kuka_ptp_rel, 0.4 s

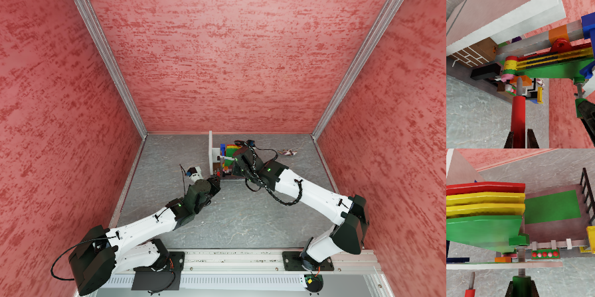R joints 49 90 81 -37 22 46, 331 -21 239, 70 23 -67, 2 -95 -30, 14. L joints -48 64 33 8 -18 -72, 281 72 195, 82 -44 -38, 10 -54 84, 11. Camera -126 56 892, 64 -1 -77, 0 -100 1

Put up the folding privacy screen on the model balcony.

R: PTP_REL {A1 0.08, A2 0.00, A3 0.01, A4 -0.03, A5 0.01, A6 0.05}
R: GRIP(0.0)
L: PTP_REL {A1 2.84, A2 5.01, A3 -0.97, A4 12.53, A5 4.78, A6 -3.94}
L: GRIP(0.0)
